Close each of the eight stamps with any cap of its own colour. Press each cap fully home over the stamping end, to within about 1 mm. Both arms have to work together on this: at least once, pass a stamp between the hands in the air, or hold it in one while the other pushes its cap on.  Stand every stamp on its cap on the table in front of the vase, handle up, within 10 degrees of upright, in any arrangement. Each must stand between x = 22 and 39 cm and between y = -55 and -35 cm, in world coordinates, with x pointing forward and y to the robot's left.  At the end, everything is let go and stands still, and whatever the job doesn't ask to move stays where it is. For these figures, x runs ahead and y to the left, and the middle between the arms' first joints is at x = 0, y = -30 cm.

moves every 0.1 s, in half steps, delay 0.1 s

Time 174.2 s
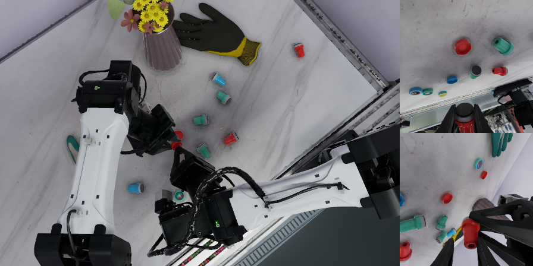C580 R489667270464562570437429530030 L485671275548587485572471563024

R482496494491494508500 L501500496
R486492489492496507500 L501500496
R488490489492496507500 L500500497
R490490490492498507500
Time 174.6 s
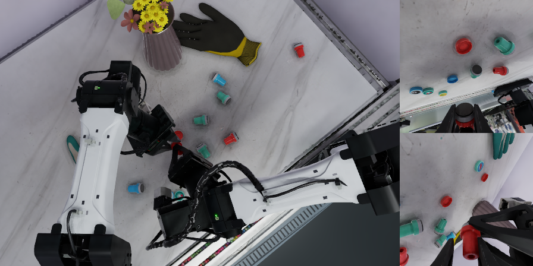C580 R488668271463563569436429530030 L485671274548586485572471563024

R490490490494498508500
R490488493494498508477
R492488494495498506477
R498494493496498502488
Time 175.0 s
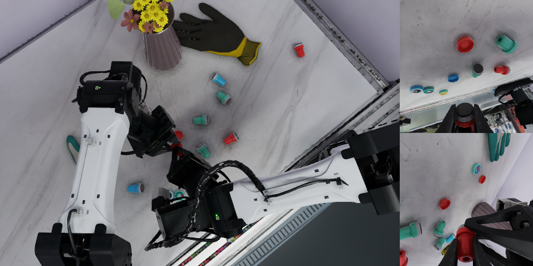C580 R487667270461563567438428531018 L485671273548586483572472563024

R498496496499498502491 L498502506
R500496497499500502491 L498502506
R498496499499500502491 L498502506
L500502507
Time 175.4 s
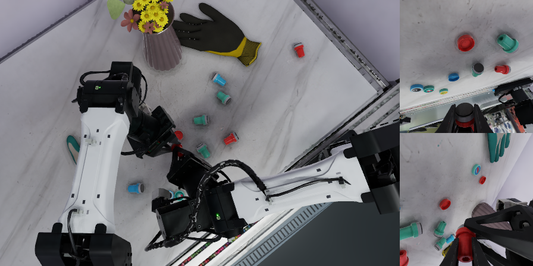C580 R487667270461563567438428531017 L485671273548586483572472563024

L498502506
L500502507504500501515
L498502506504500501515
L498500503503500500512
L498500493
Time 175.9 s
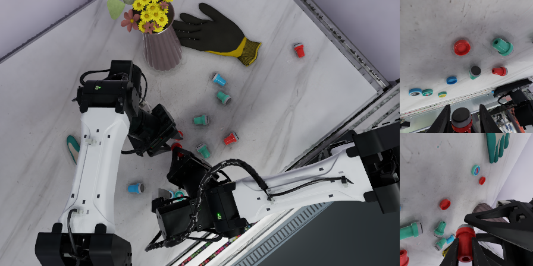C580 R487667270460564566438428532017 L485671275548587486573470562037

L498498489
L498498489494498501500
R518498493494506501490 L488478493494498501500
R535492487487512500490 L475460496
R556502499458532503490 L439440484506508499500
